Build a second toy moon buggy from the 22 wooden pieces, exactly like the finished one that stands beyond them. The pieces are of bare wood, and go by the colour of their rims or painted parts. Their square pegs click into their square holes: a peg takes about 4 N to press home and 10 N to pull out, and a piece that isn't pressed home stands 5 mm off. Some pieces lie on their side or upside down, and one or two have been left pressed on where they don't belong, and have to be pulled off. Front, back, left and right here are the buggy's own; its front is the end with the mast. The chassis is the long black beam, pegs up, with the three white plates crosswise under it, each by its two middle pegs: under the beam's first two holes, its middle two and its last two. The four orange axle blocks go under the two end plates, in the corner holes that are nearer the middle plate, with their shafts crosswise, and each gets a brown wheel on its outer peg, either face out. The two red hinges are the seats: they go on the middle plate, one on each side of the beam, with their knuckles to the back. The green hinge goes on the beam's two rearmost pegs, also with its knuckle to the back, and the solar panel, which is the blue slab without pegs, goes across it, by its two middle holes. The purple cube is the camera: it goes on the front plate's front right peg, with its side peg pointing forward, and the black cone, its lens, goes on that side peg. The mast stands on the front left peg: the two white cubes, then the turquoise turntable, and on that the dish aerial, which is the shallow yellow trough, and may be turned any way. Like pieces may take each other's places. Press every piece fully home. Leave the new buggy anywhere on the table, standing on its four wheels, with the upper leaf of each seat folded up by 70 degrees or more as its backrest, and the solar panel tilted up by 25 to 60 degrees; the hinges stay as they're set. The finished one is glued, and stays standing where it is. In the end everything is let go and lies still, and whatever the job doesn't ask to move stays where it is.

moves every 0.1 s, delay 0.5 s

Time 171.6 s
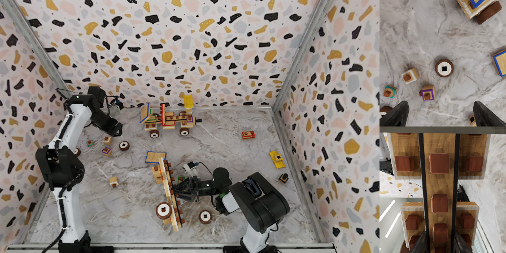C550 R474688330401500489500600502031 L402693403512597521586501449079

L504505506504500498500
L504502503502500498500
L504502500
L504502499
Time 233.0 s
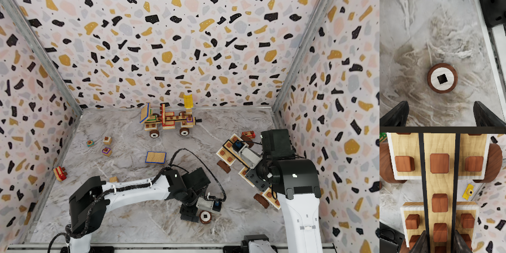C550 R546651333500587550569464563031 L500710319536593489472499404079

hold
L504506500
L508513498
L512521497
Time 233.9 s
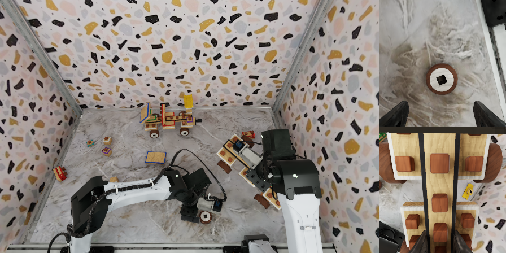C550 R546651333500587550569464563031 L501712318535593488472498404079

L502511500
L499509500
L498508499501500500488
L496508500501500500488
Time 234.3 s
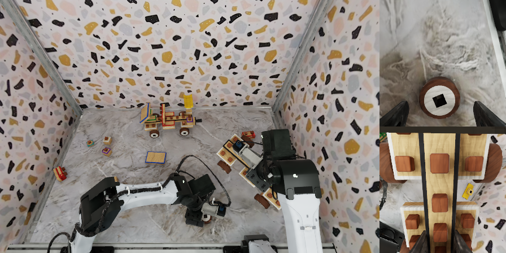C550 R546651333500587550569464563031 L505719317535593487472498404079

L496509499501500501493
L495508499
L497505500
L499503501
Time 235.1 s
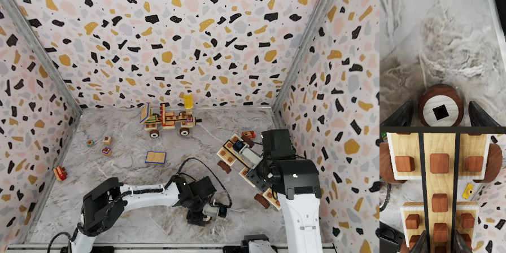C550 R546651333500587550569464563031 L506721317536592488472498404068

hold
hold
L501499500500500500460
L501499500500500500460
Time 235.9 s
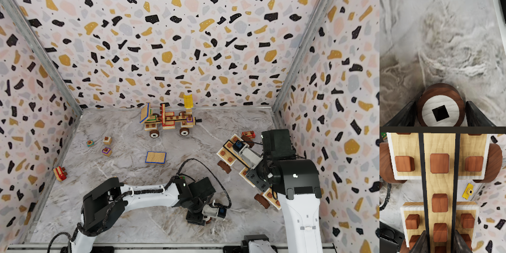C550 R546651333500587550569464563031 L506722317536593489472499404051

hold
hold
hold
L500489500
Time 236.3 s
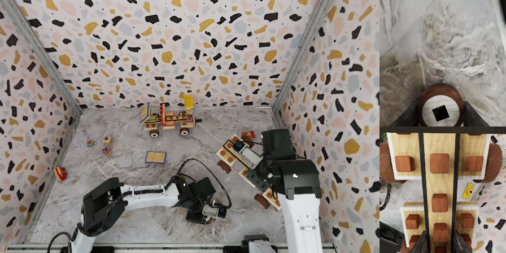C550 R546651333500587550569464563031 L506722317536593489472499404051

L499478500
L494457499
L492436499
L484414497501500497490
L476402496501500496490
L461408504502496498490
L448419515501492500490
R498500512502497498490 L435435528502487502490
R496499523503495495490 L430444535503483502490
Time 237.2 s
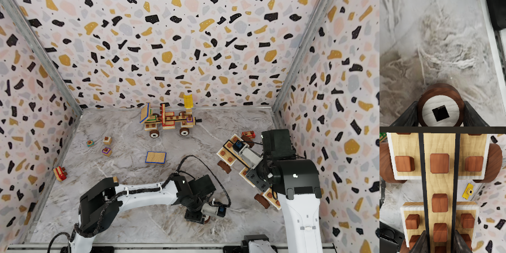C550 R546651333500587550569464563031 L504710316535593488472498404051

R489499545507491491490 L426450536504481502490
R484500564510488487490 L425453535505480501490
R475500581516486484490 L422458532506478501490
R469499589520485482490 L420462529506477501490
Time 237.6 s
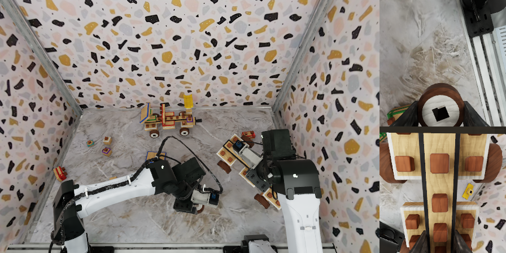C550 R546651333500586550569464563031 L493683320539592493479502402051

R459501589522486481490 L417467522507476501490
R452503587523487481490 L415473517506475502490
R444504580524488482490 L413479509506473503490
R439504574526489483490 L412482504505472504490
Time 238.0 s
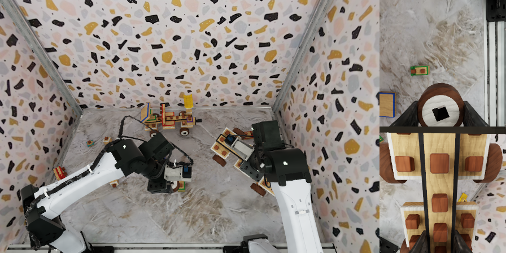C550 R541651347500583555557454568031 L470669333539592506502506400051

R433503564528491485490 L416486496505472505490
R428503557529492486490 L420488491505472505490
R423503545529493488490 L430492485504474505490
R421503536530495490490 L437494482503476504490
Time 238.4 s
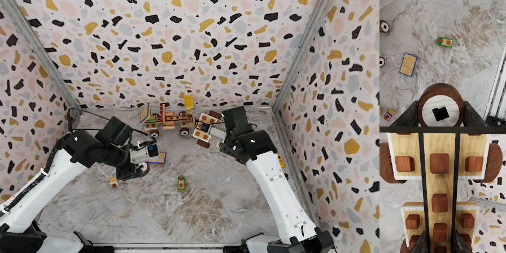C550 R524654372499573569534436569031 L444658341535590525531514406051

R421504522530497492490 L448497481502479504490
R421505512530498495490 L455499482502480504490
R424507499529499497490 L464500484502483504490
R427508489528501499490 L468500486502485503490
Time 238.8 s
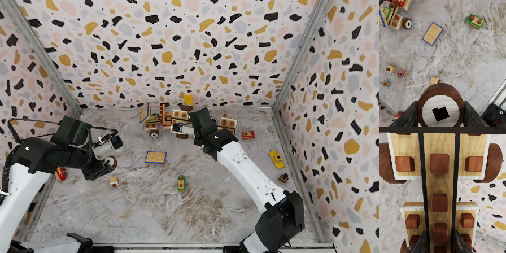C550 R499660388495558581512419558031 L418652340522589541558521421051

R433511476527502501490 L474500490501487502490
R438512467526503504490 L479501493501489502490
R449515458524505506490 L486501498500493502490
R458516454521506507490 L489502501500494501490
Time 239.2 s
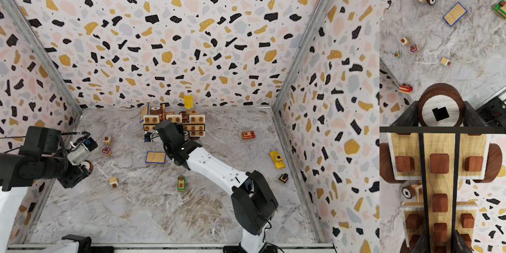C550 R469669391488540591497408540031 L403651334509588547573526437051

R472514455518507508490 L492501502501496501490
R483512457515508509490 L494501502501497501490
R494509464512508509490 L496501502
R500508468510508509490 L496500503
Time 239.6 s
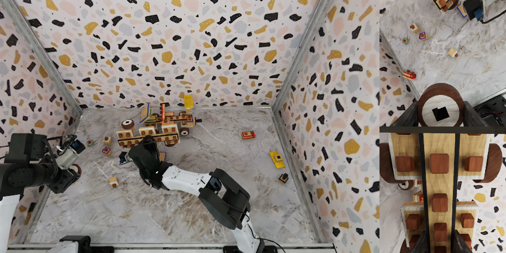C550 R443679380480522595490403520031 L396650331502587549579528446051

R505507476507508508490 L497500503
R508506483505508507490 L497500503
R511505490503507505490 L497500503
R512504494502506503490 L498499503
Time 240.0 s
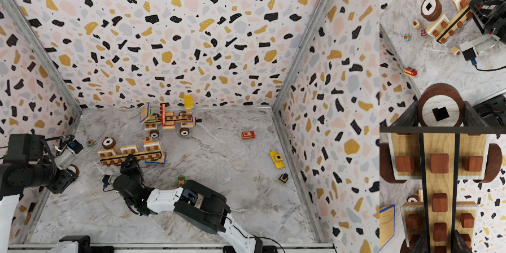C550 R429687365476508597492401507031 L395651331501587549580528447051

R511505497501505502490 L499498503
R510506497501504501490 L500498502
R509508497500504501490
R509508496500503500490
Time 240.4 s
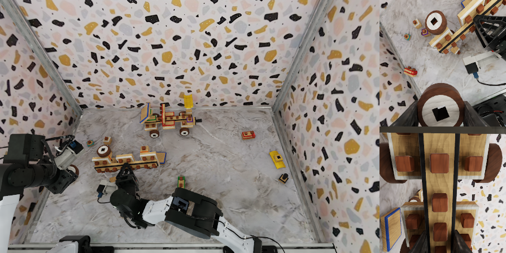C550 R428688359479502598497400501031 L395651331500588548580529448051

R507508497
R504506497
R500502498
hold
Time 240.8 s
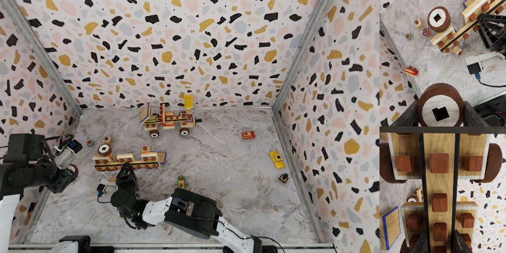C550 R429687359481500598499400500031 L394651332500587549581529449051

hold
hold
hold
L506496509500499498490
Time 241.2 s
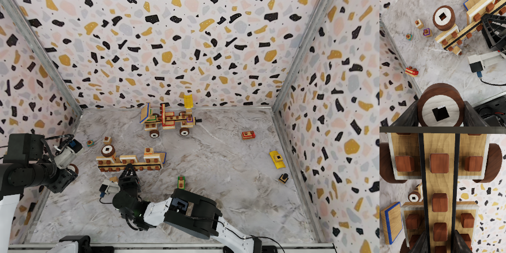C550 R431688359483500599499400500031 L394651332500587549581529449051

L512492518499498496490
L526486535499496492490
L538484549498494489490
L553489556496492487490
L562492558496490486490
L567497550496488486490
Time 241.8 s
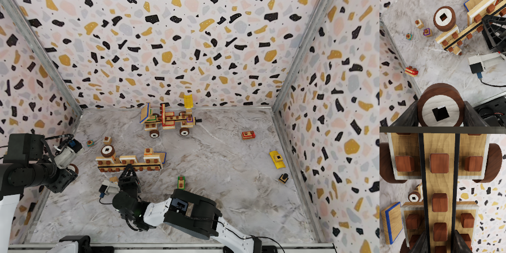C550 R431688358483500599499400500031 L395650333500587550582528450051

L568500543497487486490
L564506532497488488490
L560510526496489490490
L552513519496490492490
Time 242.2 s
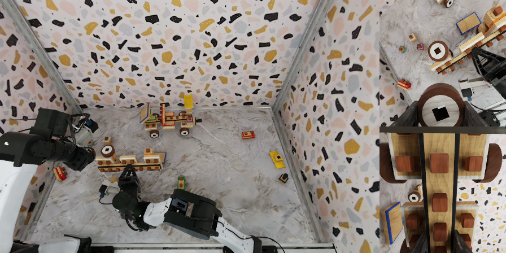C550 R431688358483500599499400500031 L412647351509590544585516449051

L546513516497491494490
L535516511498493496490
L527516508498494497490
L515527505498495499490
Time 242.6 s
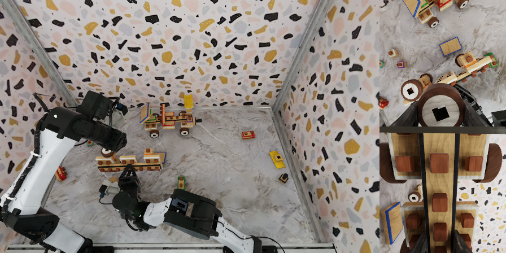C550 R431688358483500599499400500031 L434650363516590540589504455051

L506541502497497501490
L501543500497498502490
L501526500
L503501503506500497490
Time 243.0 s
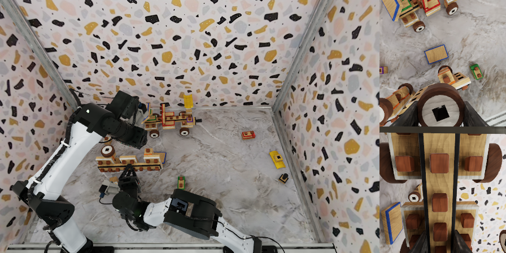C550 R431688358483500599499400500031 L448655367519591537592497461051

L502491501506501497490
R500498500 L501491500504501499490
R500498500 L500494498
R500498500 L499496496
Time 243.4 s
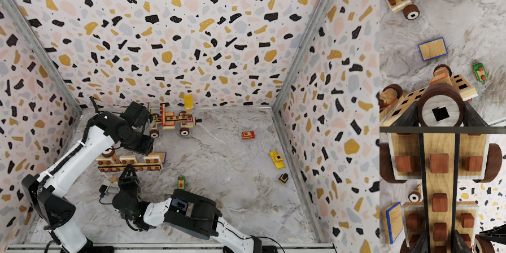C550 R431689358483500599499400500031 L449671367514594530593497464051

R500498500 L499496496
R500498500 L499496496
R500498500 L499497497
R500498500 L499498497
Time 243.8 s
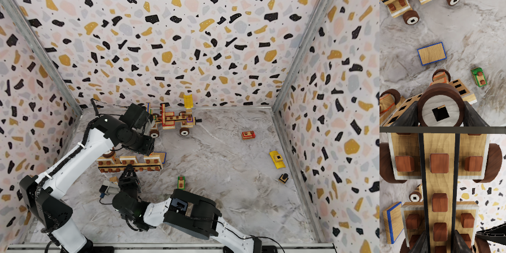C550 R431689358483501599499400500031 L449670368517592534593496464051

R500498500 L499500498
R500498500 L499501498
L499501499
L499501499
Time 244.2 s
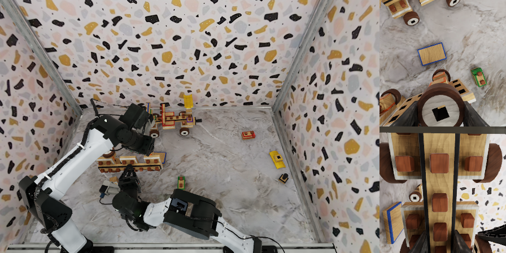C550 R431689358483501599498400500031 L450669367517592536593497464051

hold
hold
hold
hold
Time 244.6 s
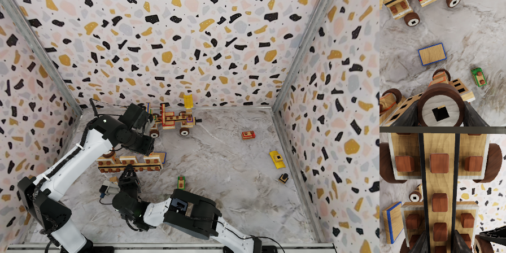C550 R431689358483501599498400500031 L449669367517592536593497464051

L500503502
L500506504499500499490
L500506504
L501506503
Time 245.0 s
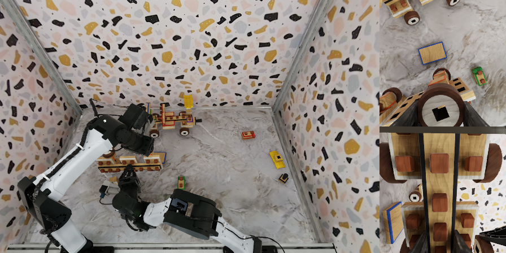C550 R431689358483500599498400500031 L449669367516592535593498463051

L502506503
L502506503
L502505503
L502505503
L502504503
L501503503
L500503503
L500503502
L500503501
L500503500
L500503500
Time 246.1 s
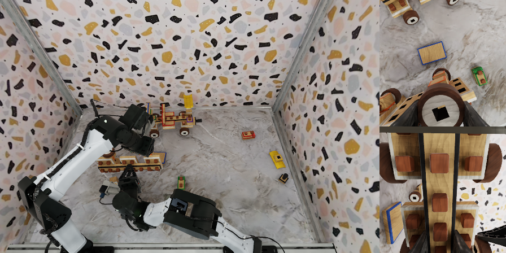C550 R431689358483500599498400500031 L449670367517592535593497463051

L500502500
hold
hold
hold
hold
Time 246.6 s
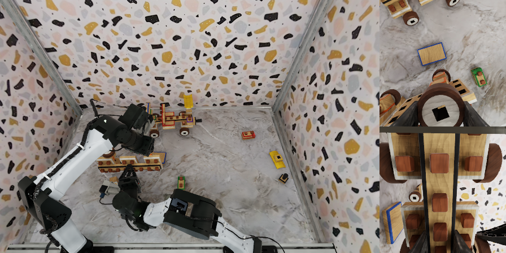C550 R431689358483500599498400500031 L449670367517592535593496463051

L501508501498500501490
L502517503496500503490
L502516503496500503490
L501511502497500502490
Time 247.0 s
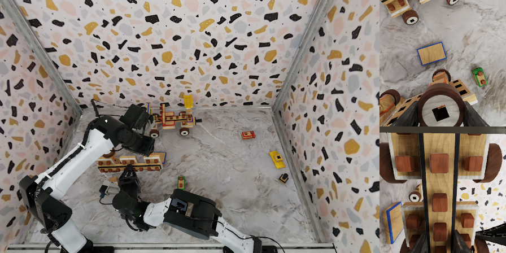C550 R431689358483500599498400500031 L449671368517592534593497463051

L501504500
L501503500
R500495499501500500490 L499507498498500501490
R499491499502500501490 L497510495497500502490
R499486499502500502490 L495515490495500503490
R499480499503500503490 L493520486493500504490
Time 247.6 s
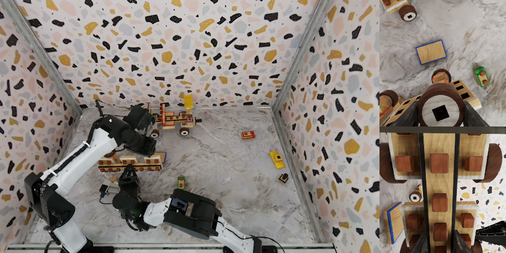C550 R431689359484501599500400500031 L450674368516594532593497463051

R499477499504500504490 L492520484492500504490
R499474499504500504490 L490522481491500505490
R499474499504500504490 L490522481490500506490
R499474499504500504490 L490522482489500506490
R499482499503500503490 L493515487492500504490
R499490499502500502490 L496508492496500502490
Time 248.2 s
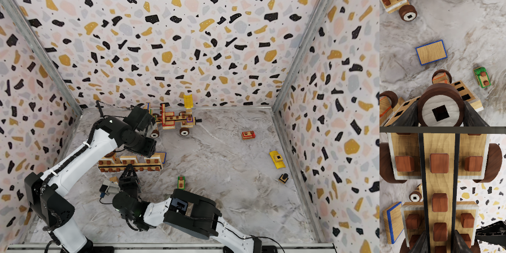C550 R431689359484501599499400500031 L450675368516593533593497463051

R499494499501500501490 L498501495498500501490
R499499499500500500490 L499495499500500500490
L499495499
L499496498
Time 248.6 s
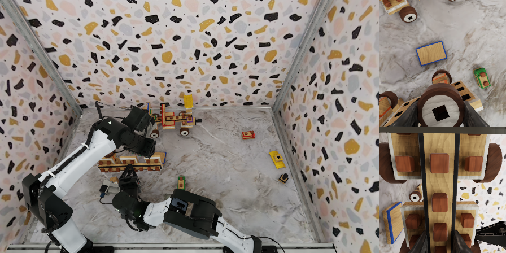C550 R431689359484501599499400500031 L450675368516593533593497463051

L500496499
L499496499
L499496499
L500496499
L500496499
L500497499
L500497499
L500497500
L500497500
L500498500
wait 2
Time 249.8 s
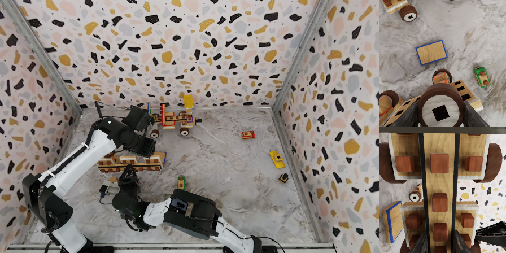C550 R431689358484501599498400500031 L449674368516593533593497463051

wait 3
L500499500501500500516
L500499500501500500516
L501499500501500500514
hold
hold
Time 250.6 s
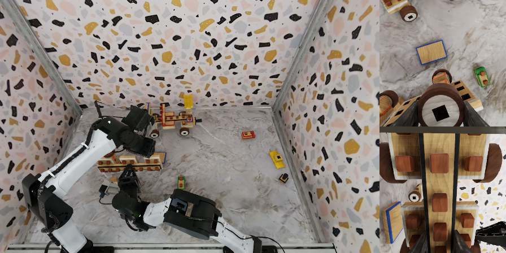C550 R431689358484500599499400500031 L449674368516593533593497463051

hold
L499489497
L497480493
L494460490
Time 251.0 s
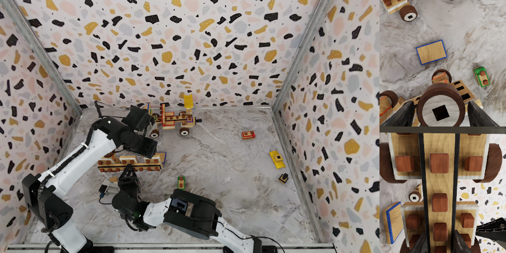C550 R431689358484500599499400500031 L449674368516593533593497463065

L491445486
L468449474500495498500
L445468461498491499500
R505497492 L428494446496488499500
R509494484 L426500442498487498500
R524484471499500497490 L439509444500488496500
R538475462499501496490 L451516451501490496500
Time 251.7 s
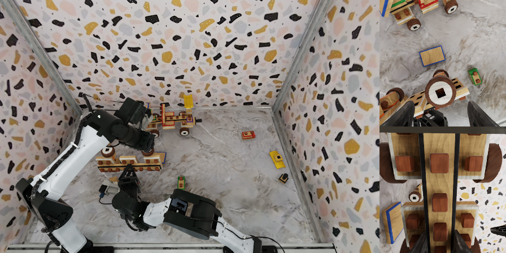C550 R431689358484500599499400500031 L449656367521589540593495463065

R558466461498501495490 L464523462501492496500
R569463464498502495490 L474524472501493497500
R573479485488496488490 L485520483501496497500
R568496503479490481490 L491516491501497498500
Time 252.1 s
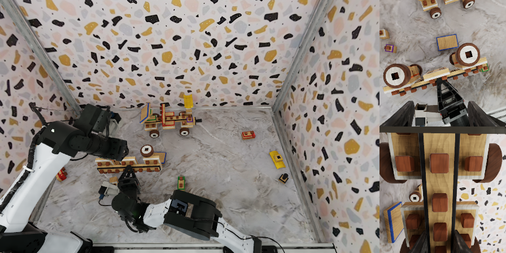C550 R431688354481501598497400501031 L424652349517588544597493477065

R561522513466487477490 L496511498
R558548512457486475490 L500507503
R557566495448489475490 L501505505
R558567480443492478490 L501505505
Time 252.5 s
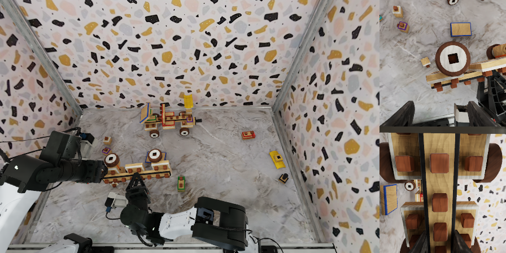C550 R448673341477504597495400503031 L413659335515587547599490487065

R563553462442498485490 L501506504
R570539452443504490490 L501506504
R570528443446509493490 L501505503
R567523438448512493490 L501503502
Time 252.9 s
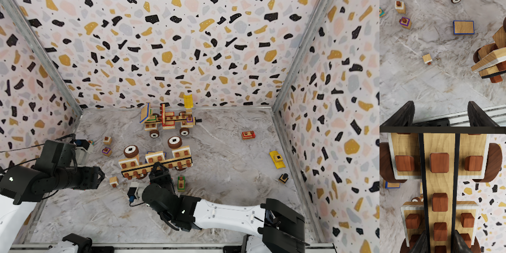C550 R467671347469537588482407532031 L411660334515586549599489488065

R557520439453513493490
R548517441456513493490
R537515450464512494490
R529512458470510494490
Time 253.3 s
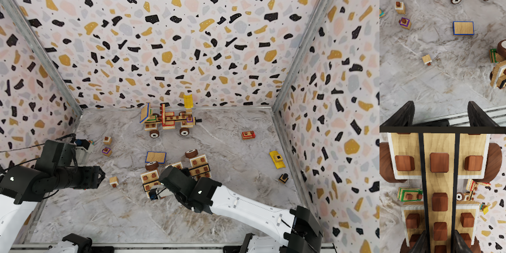C550 R485680339473578557476437574031 L411661334516586549599489488065

R520514465473510495490
R514516469473510495490
R498531485478508495490
R483547498482505494490
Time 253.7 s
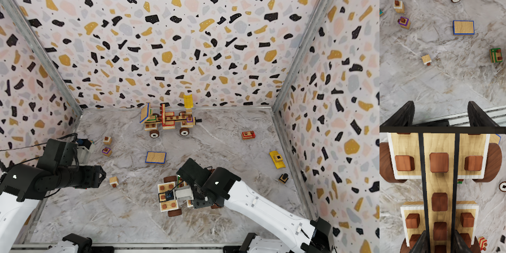C550 R499681325479594527487470594031 L412661335516587547599489488065

R478555505486503494490
R480559506489502495490
R490549499491501496490
R497540494492500496490
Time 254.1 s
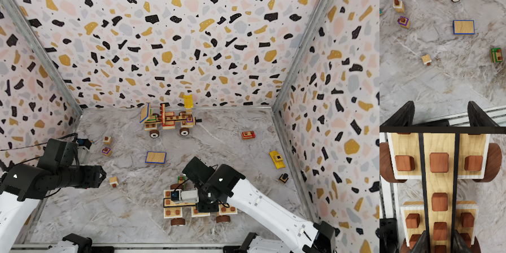C550 R501683319480597512496487599031 L412661335516587547599489488065

R502530490491499496490
R506525488491499494490
R509526486490499493490
R511529485490499493490
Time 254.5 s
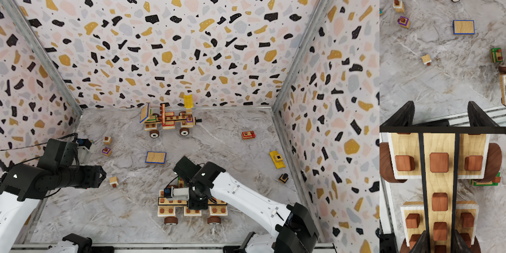C550 R493696324481598508500492600031 L412661335516587547599489488065

R512531483489499492490
R513530483489499492490
R512528484489499492490
R512527484490499493490
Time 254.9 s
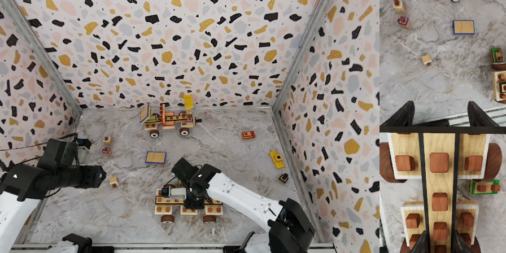C550 R491698326478597510500490599031 L412661335516587547599489488065

R512527484490499492490
R513527483489499492490
R513524483489499492490
R513523483489499492490
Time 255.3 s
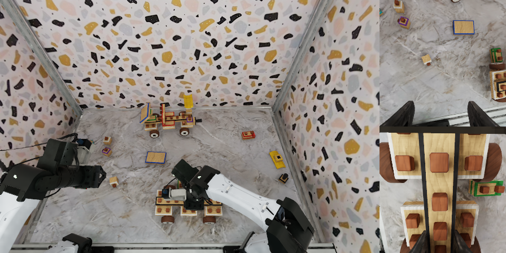C550 R491701326479597510500490600031 L412661335516587548599489488065

R513522483489499492490
R513522482489499492490
R514522482489499492490
R513519484491499493490
